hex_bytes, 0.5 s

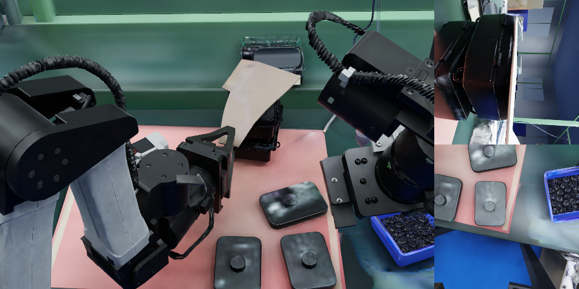R 152 481 383, -7 91 40, 99 0 16, 89. L -8 597 586, 46 9 88, 3 -100 8, 40. Camera 704, -3 71 70, 100 4 0

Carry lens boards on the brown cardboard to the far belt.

8008008008008008000FA7FD7FE8018027FF7F8935
